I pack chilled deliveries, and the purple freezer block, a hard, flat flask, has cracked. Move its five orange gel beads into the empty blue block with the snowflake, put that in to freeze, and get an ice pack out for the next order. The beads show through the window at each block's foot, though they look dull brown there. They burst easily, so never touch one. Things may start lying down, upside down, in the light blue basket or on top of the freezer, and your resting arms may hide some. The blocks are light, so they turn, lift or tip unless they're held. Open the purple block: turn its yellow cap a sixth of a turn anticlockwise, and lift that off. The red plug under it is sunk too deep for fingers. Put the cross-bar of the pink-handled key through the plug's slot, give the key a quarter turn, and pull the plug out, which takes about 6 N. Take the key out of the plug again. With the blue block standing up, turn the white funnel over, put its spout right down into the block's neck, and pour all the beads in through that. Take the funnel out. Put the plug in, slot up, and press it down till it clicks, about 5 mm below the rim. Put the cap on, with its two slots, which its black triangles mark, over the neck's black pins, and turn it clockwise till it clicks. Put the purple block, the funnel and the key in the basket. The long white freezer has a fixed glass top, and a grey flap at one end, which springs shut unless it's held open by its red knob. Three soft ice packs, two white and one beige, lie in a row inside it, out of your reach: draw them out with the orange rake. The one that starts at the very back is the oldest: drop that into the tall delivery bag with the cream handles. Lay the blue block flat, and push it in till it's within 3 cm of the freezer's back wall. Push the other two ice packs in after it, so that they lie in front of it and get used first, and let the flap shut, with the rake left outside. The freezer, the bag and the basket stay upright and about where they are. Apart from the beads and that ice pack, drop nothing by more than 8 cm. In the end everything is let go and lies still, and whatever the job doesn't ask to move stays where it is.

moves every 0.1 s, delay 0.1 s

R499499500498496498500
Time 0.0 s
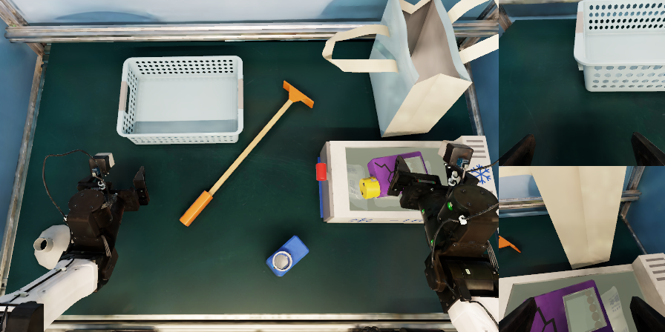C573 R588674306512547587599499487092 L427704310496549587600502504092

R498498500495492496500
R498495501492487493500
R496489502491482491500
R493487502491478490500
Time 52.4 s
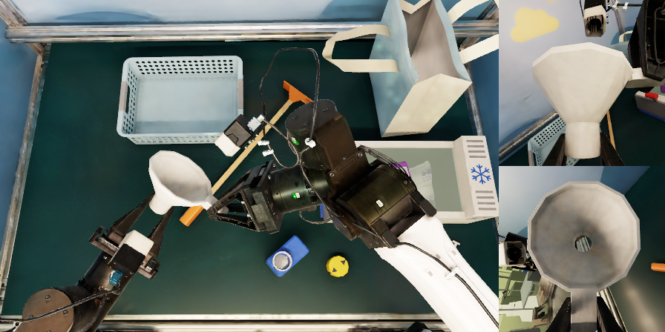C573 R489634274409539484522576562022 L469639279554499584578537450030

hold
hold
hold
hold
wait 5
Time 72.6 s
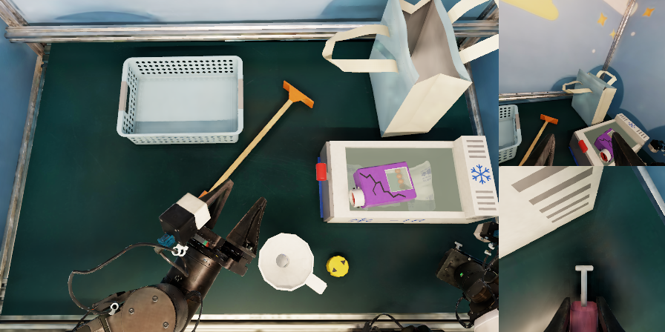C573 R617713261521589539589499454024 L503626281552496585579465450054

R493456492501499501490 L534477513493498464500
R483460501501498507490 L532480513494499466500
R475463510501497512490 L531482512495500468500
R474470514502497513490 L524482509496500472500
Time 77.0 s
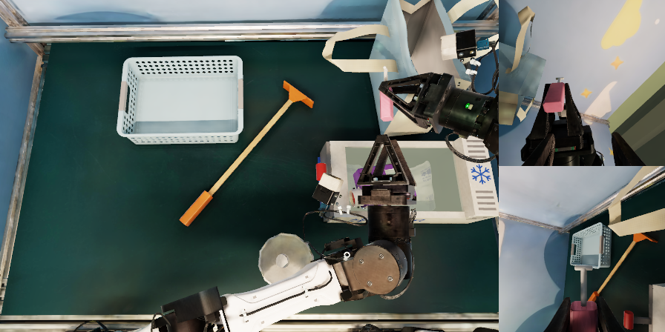C573 R559638326426541553553584509023 L555634302501479598447417483054

R496482501505498503490 L508515510498500505500
R496483501505498503490 L506512510498500505500
R497485501504499502490 L506511508498500505500
R497489500503499501490 L506510507498501505500
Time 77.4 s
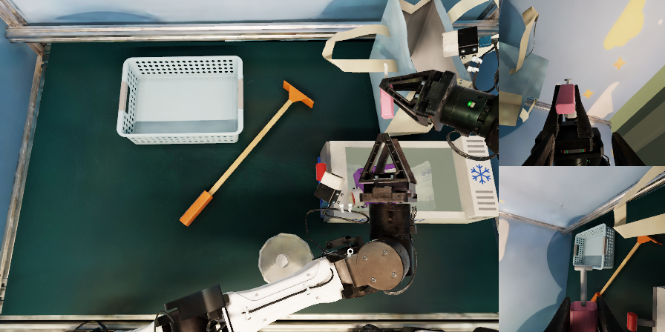C573 R558636326425538553551585511023 L556635303501480598448416484054

R498494500 L506509506499501504500
R499498499 L505508505499501504500
L505508505499501504500
L505507505499501504500
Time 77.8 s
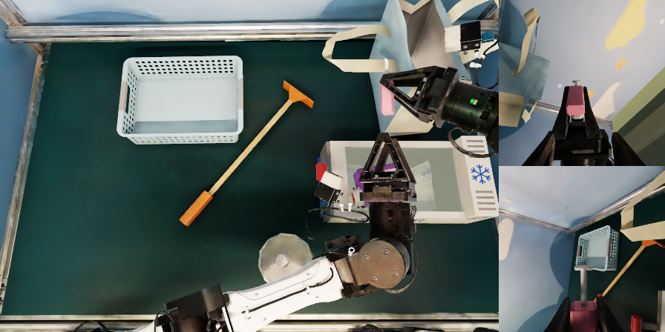C573 R557634327424537554550585513024 L556636304501481598449416484054

L505506504499501503500
L504503502
L502500500
L501498499
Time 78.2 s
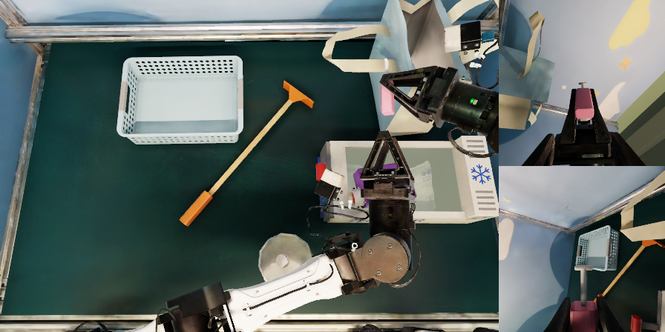C573 R557634326424537554550585513024 L557638305502482598451414485054

L500498499
L499498499
L499498499
L499498499
L499498499
L499498499
L499498499
L499498499
L499498499
L499498499
L499498499
L499498499
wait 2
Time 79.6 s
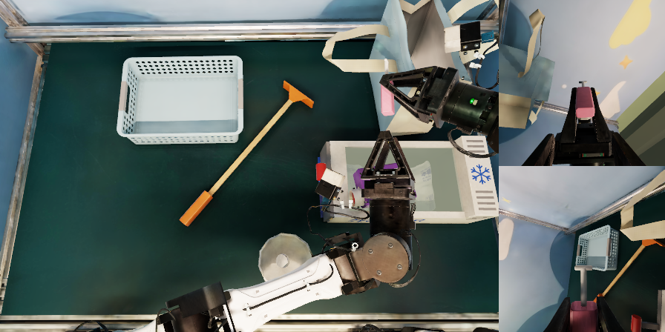C573 R557634326424537553550585513024 L557638305502482598451414486054

L499497501
L499496503499500500500
L500495508498500500500
L502495513497501500500
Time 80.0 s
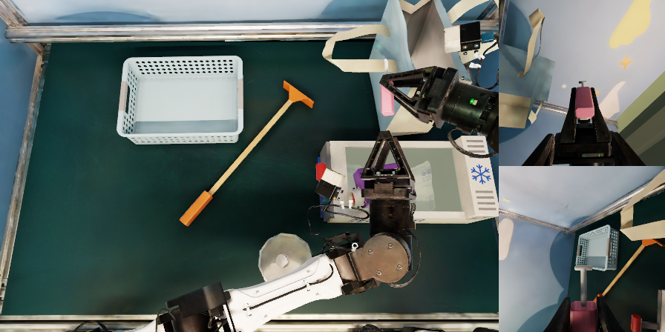C573 R557634326424537553550585513024 L558639305502482598451414486054

L501492521497501499500
L500494525
L501500525
L505509522498501504500
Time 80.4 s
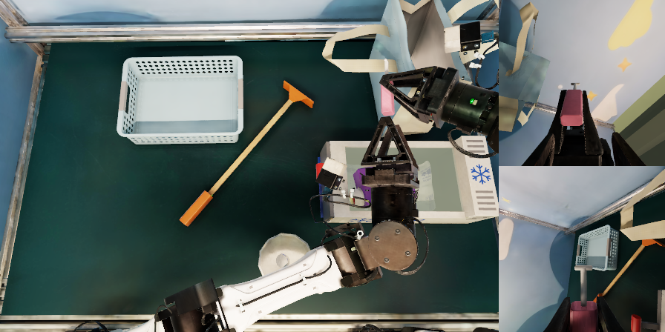C573 R557634326424537553550585513024 L556633310502483599447416487054

L508516518497501505500
L510518515497501506500
L508517516498501505500
R499499499 L505515515498500505500
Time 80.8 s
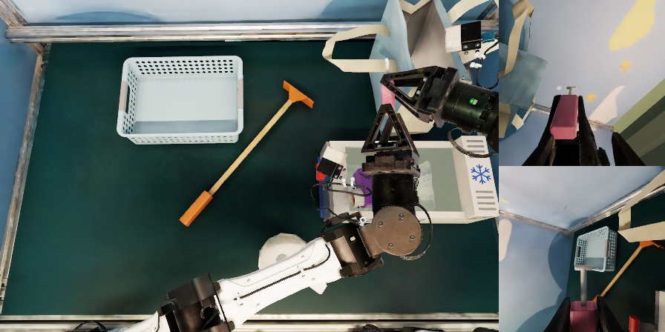C573 R558634327425538554552585513024 L557632313502484599447416487054

R498499498 L503514517498500504500
R497499497 L502514518498500504500
R497499497 L501514518499500504500
R496500496 L501515517499500504500
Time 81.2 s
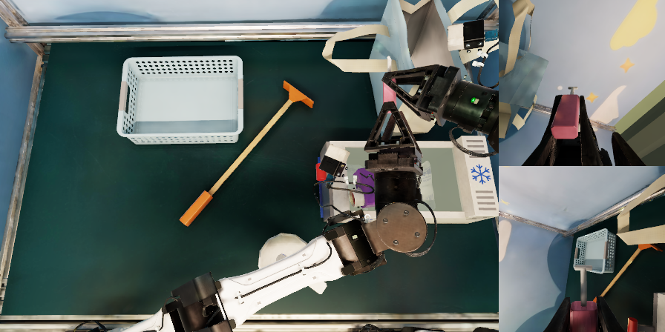C573 R558634328426537556552584514024 L558632314502485599447416488054

R496501496498499502490 L500515516499500504500
R496501496498499502490 L499514516499499503500
R496501496498499502490 L499514516499499503500
R496501496 L499514516499499504500
R496501496498499502490 L499515516499499504460
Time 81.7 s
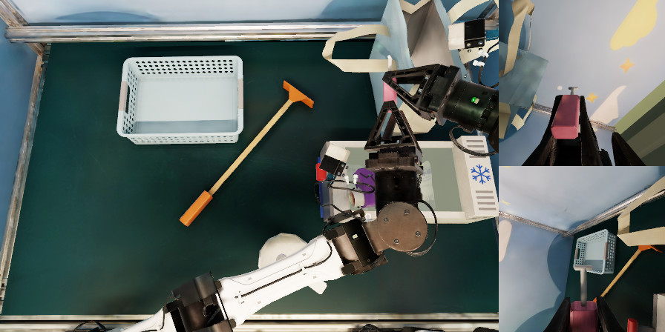C573 R559634328426537556552584514024 L558632314502485599447416488054

R496502495497498502490 L499515515499499504460
R498504496 L497511515499499502463
R499504496496499501490 L494506514500498501484
R497504495497498502490 L495510514499498503500
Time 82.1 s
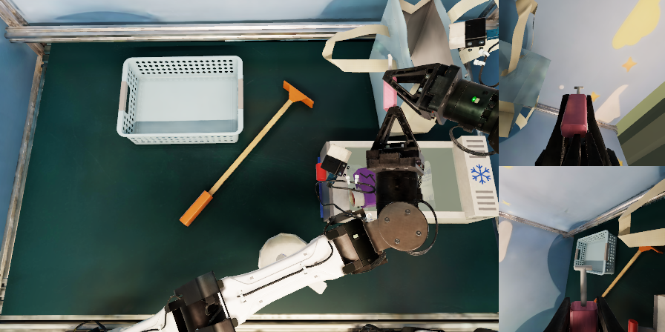C573 R559633328426537556552584514024 L559633314503484599448416488002

R496503495497498502490 L495511514499498503500
R496503495497498502490 L495510514499498503500
R496503495497498502490 L495510514499498503500
R496503495497498502490 L495510514499498503500
R496503495497498502490 L495510514499498503500
R496503495497498502490 L495511514499498503500
R496503495497498502490 L495511515499498503500
R497503495497498502490 L495510514499498503500
R497503495497498502490 L495511514499498503500
R496503495497498502490 L495511514499498503500
R496503495497498502490 L495511514499498503500
R496503495497498502490 L495513512499498504500
R496503495497498502490 L495516509499498504500
R497503495497498501490 L496518507498498504500
R497503495497498501490 L495516507498498505500
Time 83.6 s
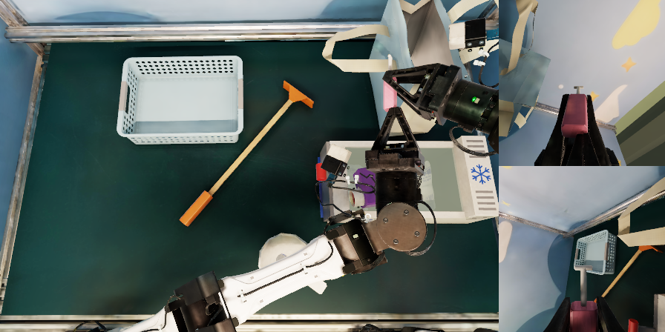C573 R558633328426537556552584514024 L559634314504484599447416488000

R497502496 L493506503499498503500
R497501497 L492499499499498502500
R497501498 L491495499499498502540
R498500499 L490489500500497501540
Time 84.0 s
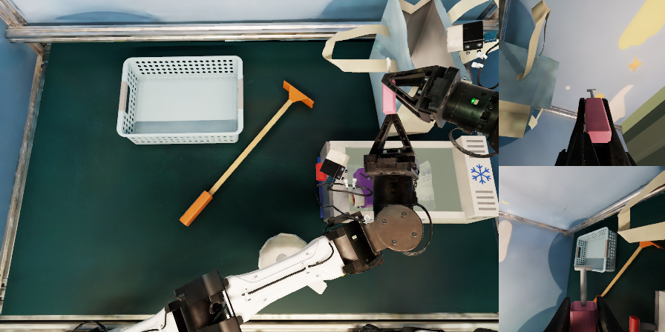C573 R558634326424537554551585512024 L560640315504486599450414490007

R502499504 L490483498501498499540
R508503507502504497490 L488475497502498496521
R509505508501504497490 L488475497502497495514
R508508508500504497490 L486472497502497494500
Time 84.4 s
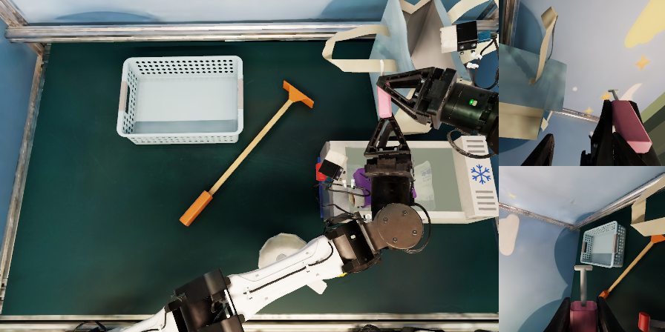C573 R555632324421535551548587515024 L561644315506488599455411492057

R508508507500504497490 L486472497502497494500
R507508507500504497490 L487472497502497494500
R507508507500504497490 L488473497502497493500
R507508507500504497490 L488473498502498493500
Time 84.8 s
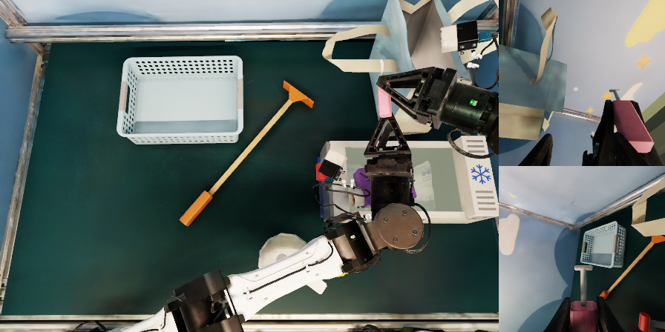C573 R555631324421534551548587515024 L561643315506488599456411492059

R507510507499504497490 L489475498502498493500
R508512508498504497490 L490477498502498493500
R509516508497504497490 L491481498502498493500
R510519509496504497490 L492484499502498494500
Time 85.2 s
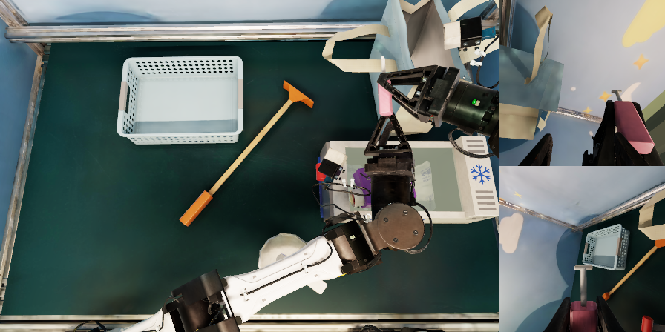C573 R554628324420532551547586519024 L560641315506488599455411491059

R511521509495505497490 L493486499502498494500
R511522510495505497490 L493486499502498494500
R511522510494505497490 L493486499502498494500
R511522510495505497490 L493486499502498494500
R511522510495505497490 L493486499502498494500
R511522510495505497490 L493486499502498494500
R512522510494505497490 L493486499502498494500
R508517507494505497490 L493487499502498494500
R505511504494505497490 L493487499502498494500
R502504502494505497490 L492487492502498494500
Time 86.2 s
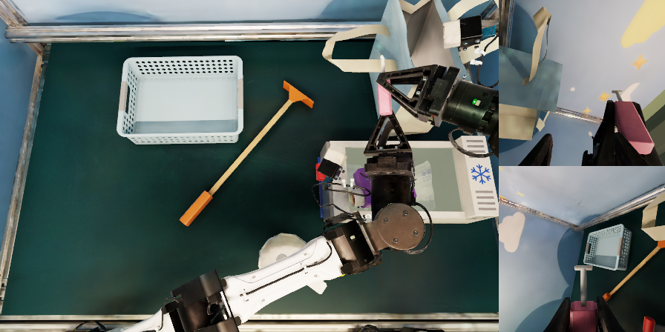C573 R553627324420531551547586521024 L560640314505487599455411491059

R500500500494506497490 L493488485502498494500
R503505502494506496490 L495493478501499496500
R508511505494507496490 L498499473501501498500
R512517510494508496490 L502505478
